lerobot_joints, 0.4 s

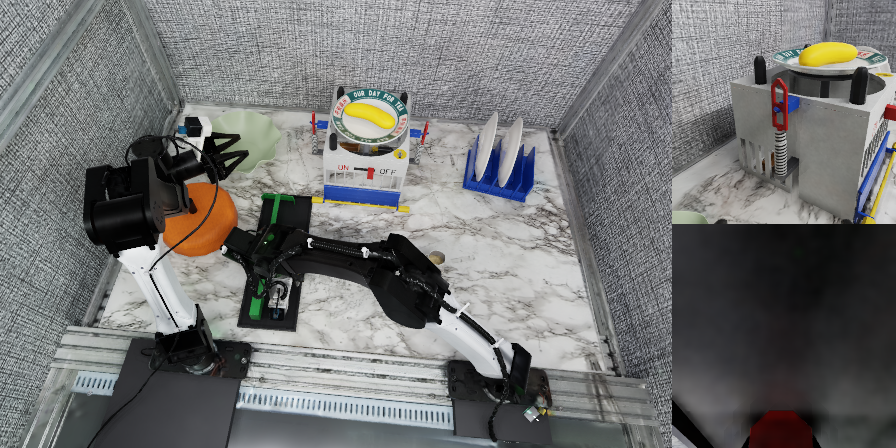R joints 72 143 119 -59 21 -110, 221 160 19, 38 0 -93, 0 100 0, 20. L joints 20 114 50 69 77 -5, 429 285 192, 53 -85 2, -85 -53 0, 50. Camera -161 22 871, 51 3 -86, 9 -100 1
{"right_j1.pos": 71.8, "right_j2.pos": 142.6, "right_j3.pos": 119.1, "right_j4.pos": -59.0, "right_j5.pos": 20.9, "right_j6.pos": -110.4, "right_grip.pos": 21, "left_j1.pos": 20.3, "left_j2.pos": 113.6, "left_j3.pos": 49.5, "left_j4.pos": 69.2, "left_j5.pos": 77.3, "left_j6.pos": -5.2, "left_grip.pos": 52}

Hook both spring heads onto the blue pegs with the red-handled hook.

{"right_j1.pos": 71.8, "right_j2.pos": 142.5, "right_j3.pos": 119.1, "right_j4.pos": -59.1, "right_j5.pos": 20.3, "right_j6.pos": -110.8, "right_grip.pos": 33, "left_j1.pos": 20.3, "left_j2.pos": 113.6, "left_j3.pos": 49.5, "left_j4.pos": 69.2, "left_j5.pos": 77.3, "left_j6.pos": -5.2, "left_grip.pos": 53}
